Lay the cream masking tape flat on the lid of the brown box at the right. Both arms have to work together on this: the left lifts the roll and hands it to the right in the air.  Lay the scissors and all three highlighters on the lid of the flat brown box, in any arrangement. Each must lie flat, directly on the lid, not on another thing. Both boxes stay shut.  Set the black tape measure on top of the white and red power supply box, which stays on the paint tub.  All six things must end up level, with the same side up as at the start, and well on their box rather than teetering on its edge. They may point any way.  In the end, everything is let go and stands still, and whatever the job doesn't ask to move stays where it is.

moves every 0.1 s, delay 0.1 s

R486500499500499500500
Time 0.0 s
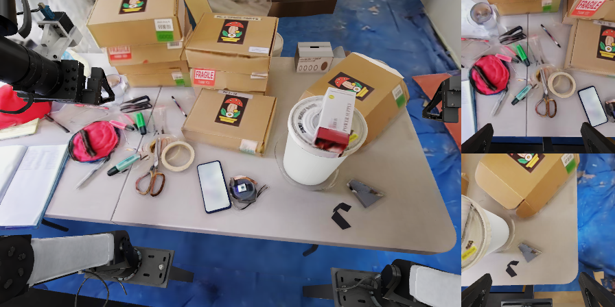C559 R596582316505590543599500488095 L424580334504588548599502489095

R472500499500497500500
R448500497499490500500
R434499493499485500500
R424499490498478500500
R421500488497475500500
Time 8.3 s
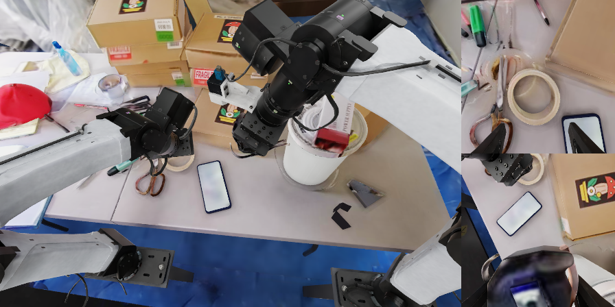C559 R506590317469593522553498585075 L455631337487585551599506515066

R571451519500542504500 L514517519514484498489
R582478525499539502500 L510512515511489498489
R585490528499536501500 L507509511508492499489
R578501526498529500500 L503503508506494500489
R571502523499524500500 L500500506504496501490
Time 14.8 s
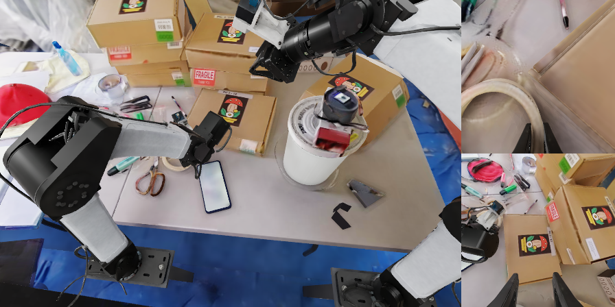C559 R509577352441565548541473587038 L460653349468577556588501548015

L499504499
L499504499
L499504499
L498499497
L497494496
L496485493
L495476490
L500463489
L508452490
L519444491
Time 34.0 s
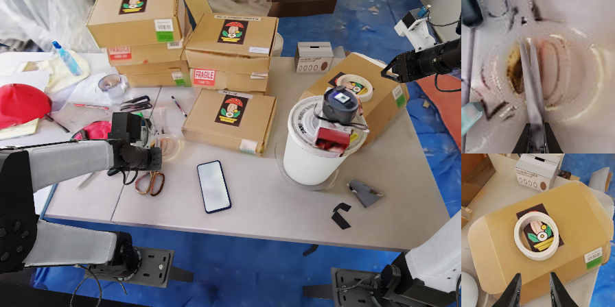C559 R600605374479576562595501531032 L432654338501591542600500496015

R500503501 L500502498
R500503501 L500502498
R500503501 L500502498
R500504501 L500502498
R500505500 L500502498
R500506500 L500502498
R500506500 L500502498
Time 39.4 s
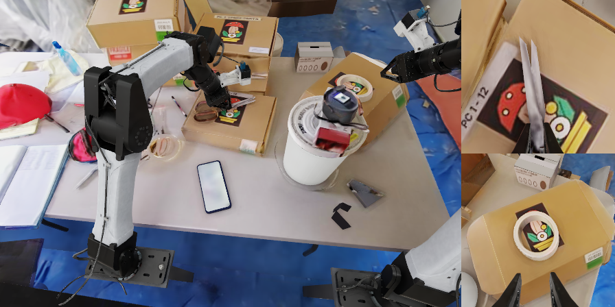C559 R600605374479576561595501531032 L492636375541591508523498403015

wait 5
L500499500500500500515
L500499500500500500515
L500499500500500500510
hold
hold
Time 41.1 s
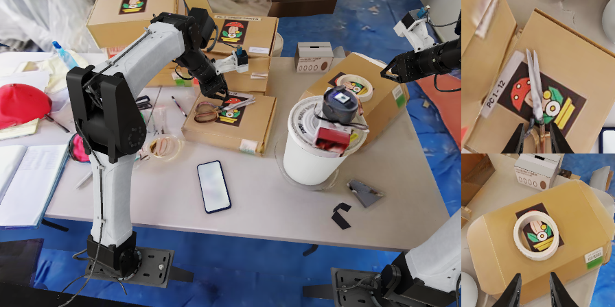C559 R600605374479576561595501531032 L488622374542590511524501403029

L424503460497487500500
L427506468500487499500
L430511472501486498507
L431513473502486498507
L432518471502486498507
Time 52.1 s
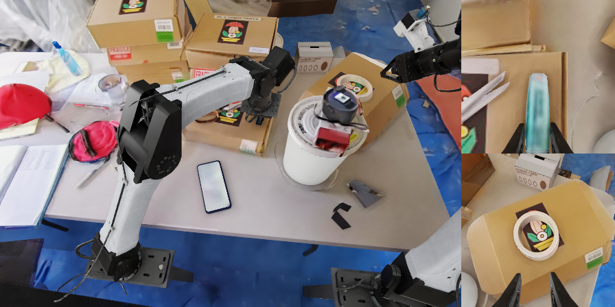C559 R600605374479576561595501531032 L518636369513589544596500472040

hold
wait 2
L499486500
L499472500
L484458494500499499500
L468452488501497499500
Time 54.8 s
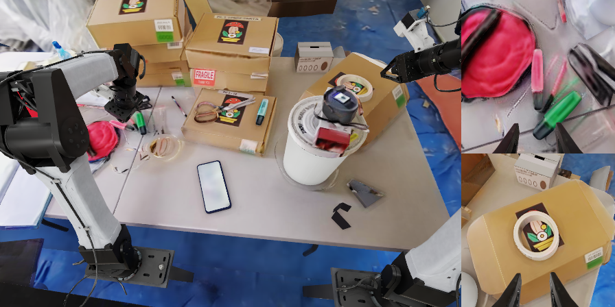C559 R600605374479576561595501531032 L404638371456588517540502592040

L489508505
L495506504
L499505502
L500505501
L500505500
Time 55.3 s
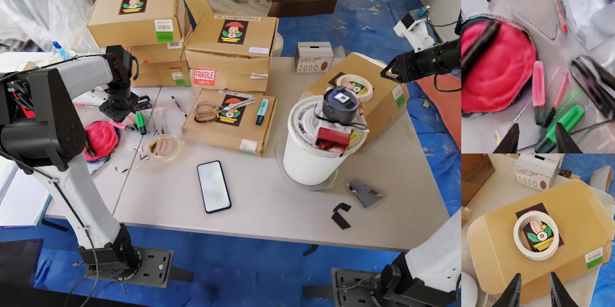C559 R600605374479576561595501531032 L401639372456588518542502591040

L500505500
L500505500
L500504500
hold
hold
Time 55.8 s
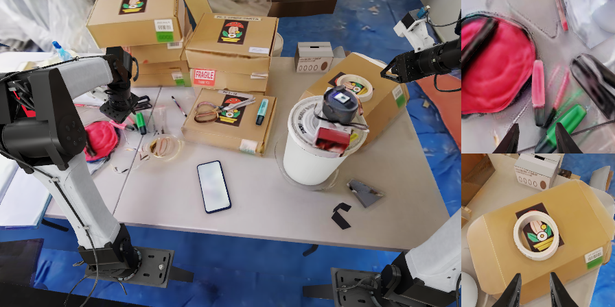C559 R600605374479576561595501531032 L401640372457588518542502591040

hold
hold
L495508503500499500500
L490517506500498500500
L489527506
L491530506501498500500
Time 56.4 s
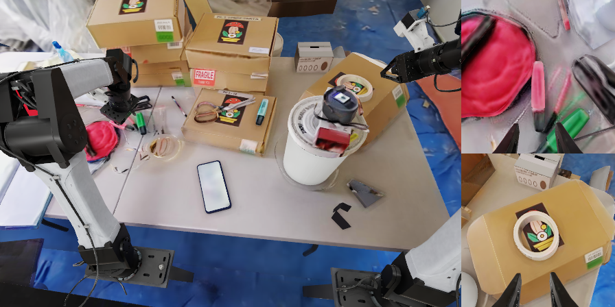C559 R600605374479576561595501531032 L399645373457589516541503591040

L497525505
L499518506
L500511507503500500500
L500507506
L500505505
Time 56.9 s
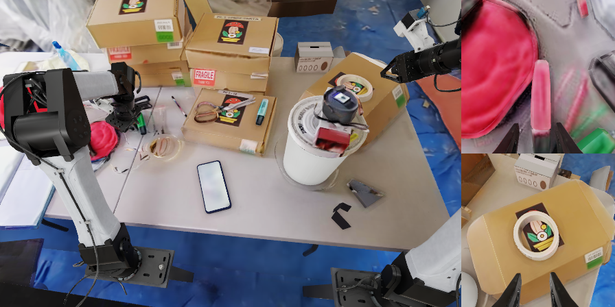C559 R600605374479576561595501531032 L398653374457589516540502592040

L500505503
L500503502
L500502501
hold
hold
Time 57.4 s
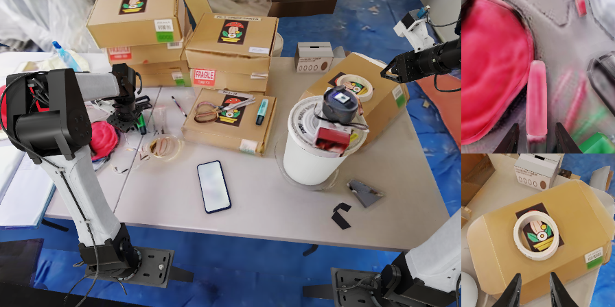C559 R600605374479576561595501531032 L398654374457589517540501592040

hold
L500501500500500500494
L500501499500500500494
L500501499500500500489
L500500500500500500489
L500500500500500500489
L501500500500500500489
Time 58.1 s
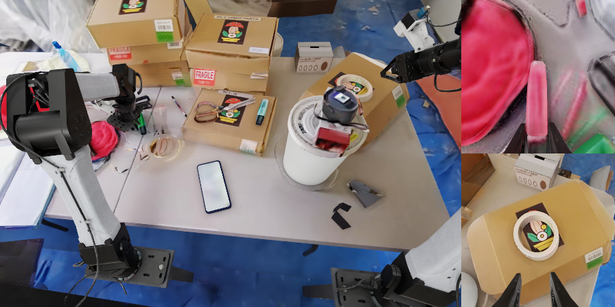C559 R600605374479576561595501531032 L398654374457588517540501592025

L501500500500500500489
L501500500500500500489
L501500500500500500494
L501500500500500500494
L501500500500500500494
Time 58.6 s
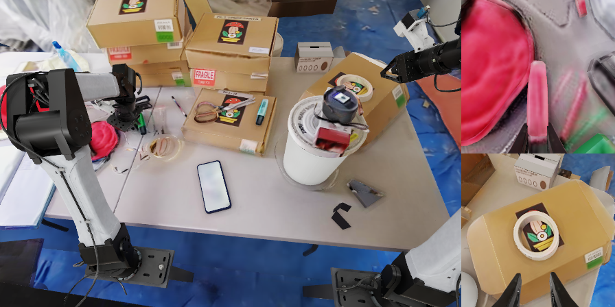C559 R600605374479576561595501531032 L398654374457588517540502592020

L501500500500500500504
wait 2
L500489500
L500478500
L503458500
L505437502501502500500
L521421502503518501500
L537412499504533500500
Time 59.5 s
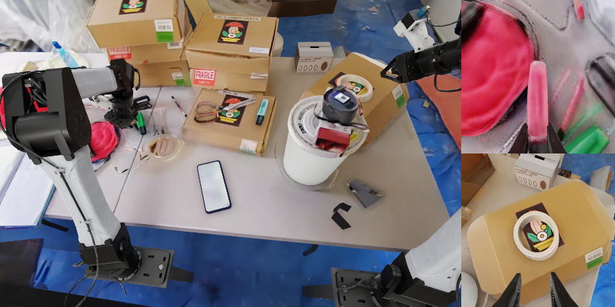C559 R600605374479576561595501531032 L398648374458589515541504591020

L557426496503547500500
L567449494501555501500
L569476492498558501500
L568490496499559501500
L566489500502560500500
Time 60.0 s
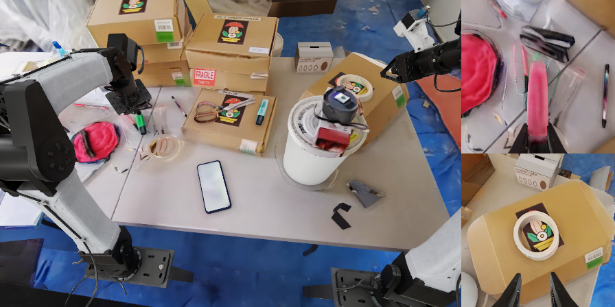C559 R600605374479576561595501531032 L420629371475590535584502554020

L566483503506561499500
L568478505508561498500
L569477505509561497500
L571478503508562497500
L572479501508562497500
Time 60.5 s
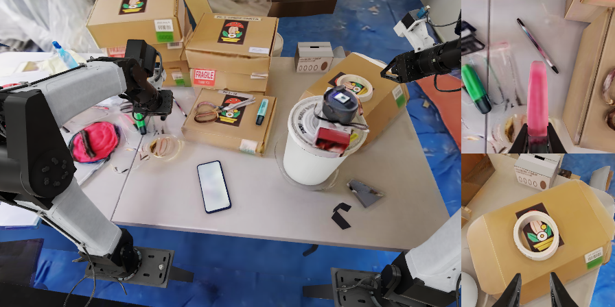C559 R600605374479576561595501531032 L447631367509592539597500478020

L577479501507562496500
L581482499506562496500
L581488495504558497500
L578491490503553497500
L569496489502538497500
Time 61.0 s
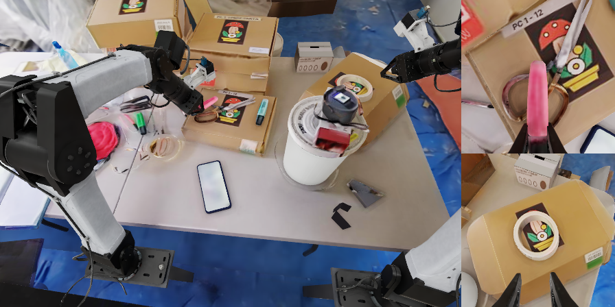C559 R600605374479576561595501531032 L473629367534590527563499423020

L560500490502524496500
L542506492501512496500
L530508498502506496500
L519505504503503496500
L511505506503501496500
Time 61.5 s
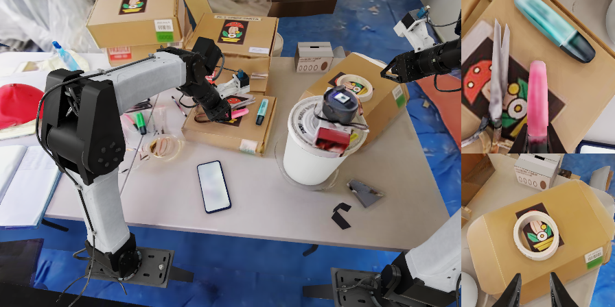C559 R600605374479576561595501531032 L491634362539591515540498408020

L508504505502500496500
L506502505502500496500
L506498505502500496500
L506498503502500497500
L505498502501500497500
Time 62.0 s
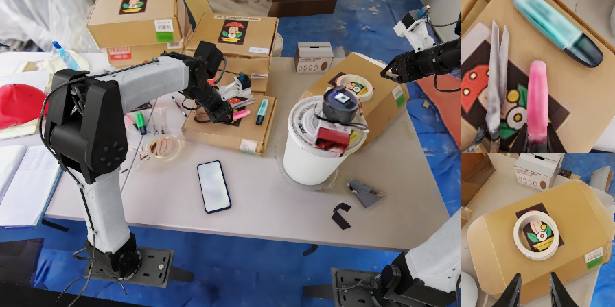C559 R600605374479576561595501531032 L492636363540590517540499408020

L505498502501500497500
L504497502
L504497502
L503497501
L503497501
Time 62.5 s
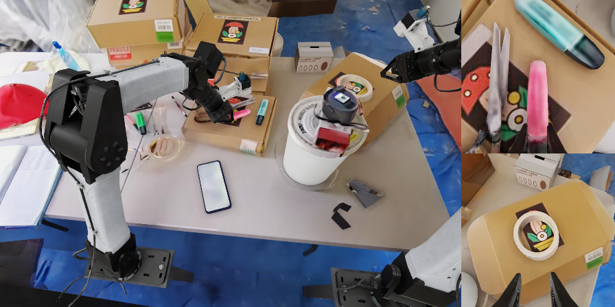C559 R600605374479576561595501531032 L493636364541590517540499408020

L503497501
L503497501
L502498501
L501498501
L500498501
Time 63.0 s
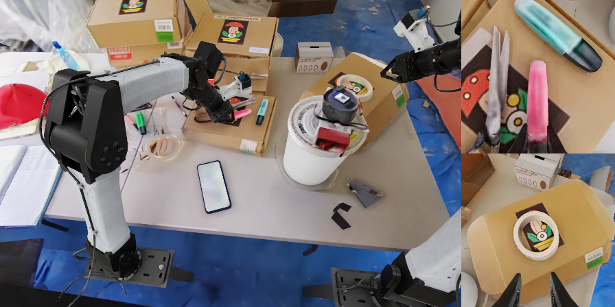C559 R600605374479576561595501531032 L493636364543589517540499408020

hold
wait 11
L501499500500500500515
L501499500500500500515
L500499500500500500510
hold
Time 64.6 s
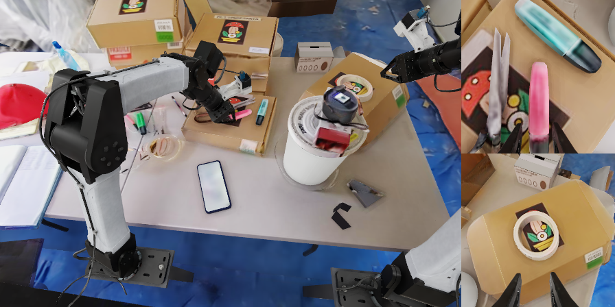C559 R600605374479576561595501531032 L494636364543589517540499408034

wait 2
L500487499
L500474499
L482462502500494500500
L464458501499487500500
L438468500498472501500
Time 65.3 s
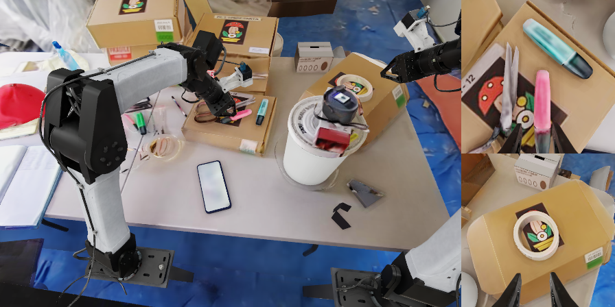C559 R600605374479576561595501531032 L492628366543588519542499409034

L421474503499459501500
L416487503499451502500
L419497506500446502500
L424504511501444502506
L425507512502442501506
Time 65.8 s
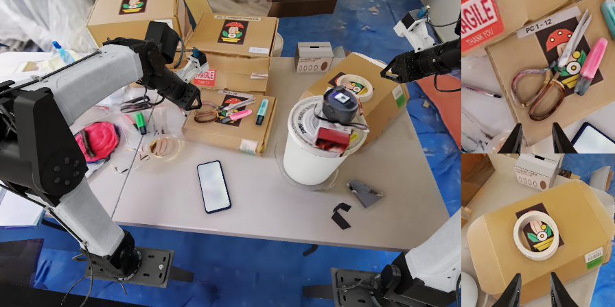C559 R600605374479576561595501531032 L466622366528590534580498440035

L423510513503441501507
L421512512504441502500
L422516511504445503500
L425519510504449503500
L433523508504459503500
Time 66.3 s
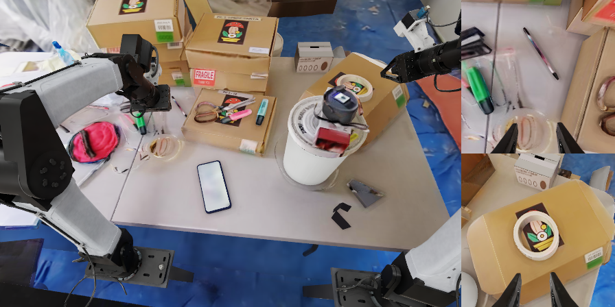C559 R600605374479576561595501531032 L436628371498590544600498509043

L439529506502468503500
L449531503501480503500
L457527503501489503500
L467520502501494504500
L474516503501497504500
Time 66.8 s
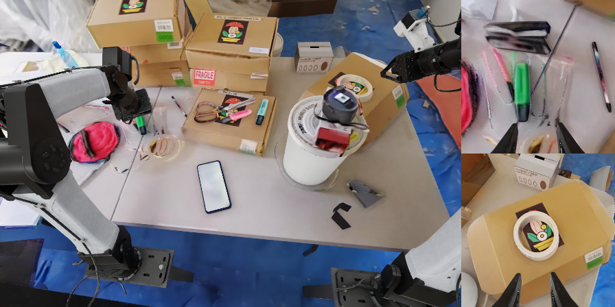C559 R600605374479576561595501531032 L418637373486589542593498536043

L484512501501499503500
L490511499
L493509497
L495508497
L495509496498500503500
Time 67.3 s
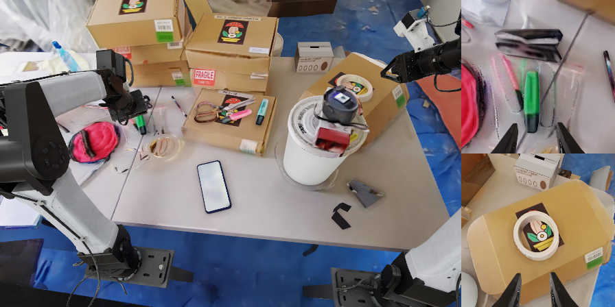C559 R600605374479576561595501531032 L415638374485588544593498536043

L495509496498500503500
L495508496498499502500
L495505497
L495502499
L496500499
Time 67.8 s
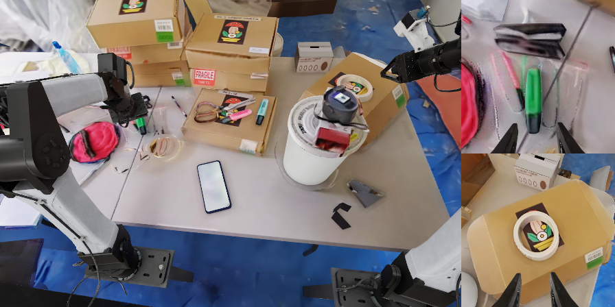C559 R600605374479576561595501531032 L415640373485589543593499536043

L498500500
hold
hold
hold
hold
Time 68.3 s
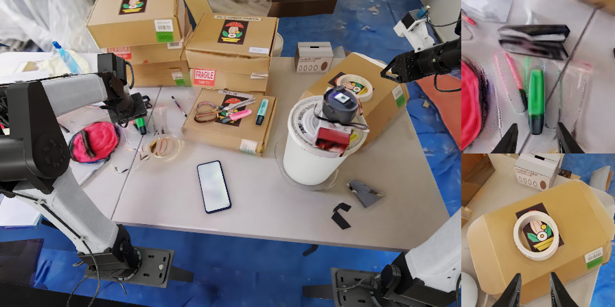C559 R600605374479576561595501531032 L414640373483589543593500537043

L498509505500502500500
L495518509
L495528510500503500500
L497531509501503499500
L500525507502503499500
L502518507503502499500
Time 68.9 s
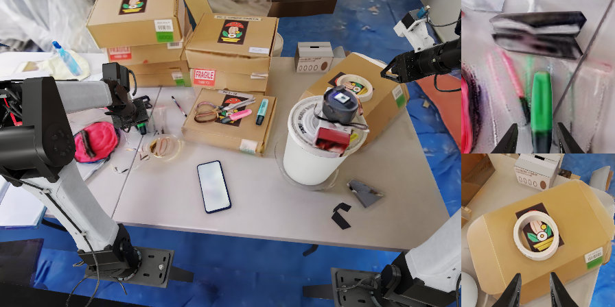C559 R600605374479576561595501531032 L411650374482590540593502535043

L503510508504502499500
L504507507503502498500
L504505505502502498500
L504504504
L504503502
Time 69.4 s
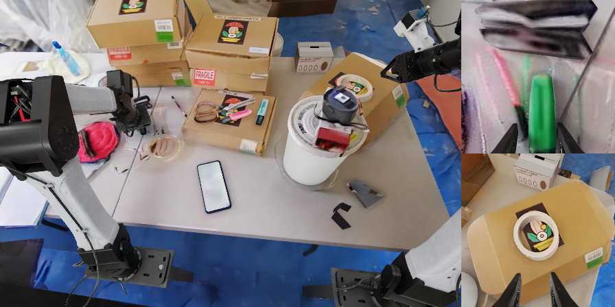C559 R600605374479576561595501531032 L411654376482589542594502535043

L504502501
L504501501
L504501501
L504501501
L503501501501501498494
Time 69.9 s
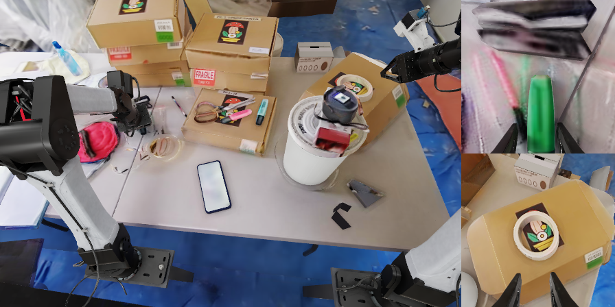C559 R600605374479576561595501531032 L412654376483589543594501534043

L503501500500501499494
L502501499500500499489
L501501499500500500489
L501501499500500500489
L501501498499500500489
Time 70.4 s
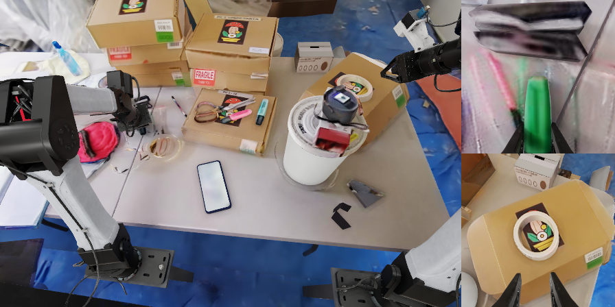C559 R600605374479576561595501531032 L412654377484588544594500534028

L501501498499500500489
L501501498499500500489
L501501498499500500494
L501501498499500500494
L501501498499500500494
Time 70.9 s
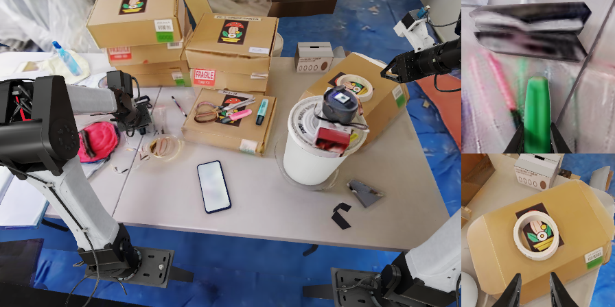C559 R600605374479576561595501531032 L412654377484588544594500534027

L501501498499500500504
L500501498
L500501498
L500501498
L500501498
L500501498
L500501498
L500501498
L500501498
L500501498
L500501498
L500501498
L500501498
L500501498
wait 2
L500490499
L500479499
L511464497
L522449497502501500500
L542437498505516500500
L555428502509530500500
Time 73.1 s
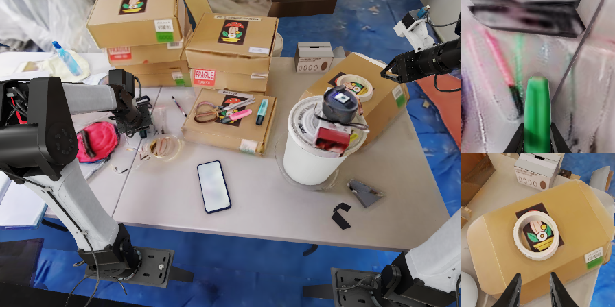C559 R600605374479576561595501531032 L418650370487593535596502529027

L561430502510542499500
L564438501509550498500
L563446500509555498500
L563450499508557497500
L564453498509559497500
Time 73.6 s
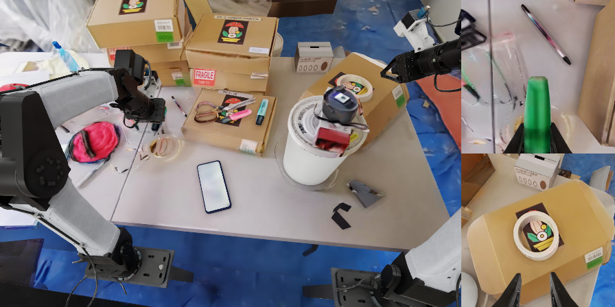C559 R600605374479576561595501531032 L441634364511593536596499473027

L565453497510559496500
L567459495509560495500
L567466492508560495500
L569475490506560495500
L570481486505560495500
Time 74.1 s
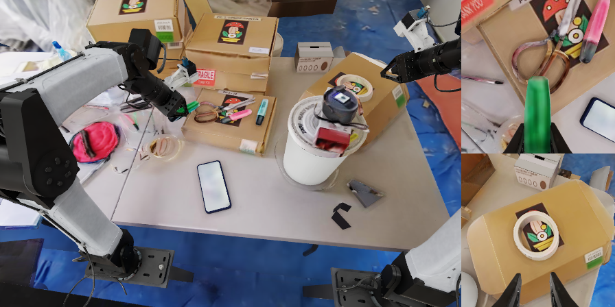C559 R600605374479576561595501531032 L462624360534591523561497421027

L573484484505560494500
L575486482505559494500
L572494481504553494500
L568500481503547494500
L553511484502532494500
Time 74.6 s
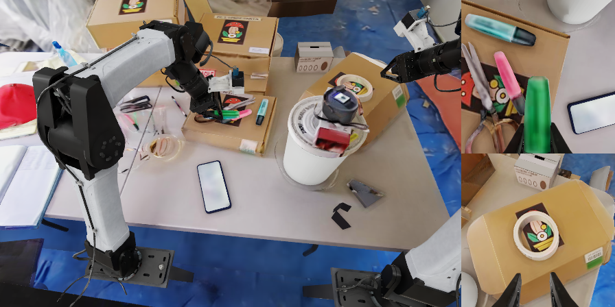C559 R600605374479576561595501531032 L491624353542590491488496401027

L542518489502519494500
L526519495503509493500
L519518503504504493500
L514514510505502492500
L515506513507501492500
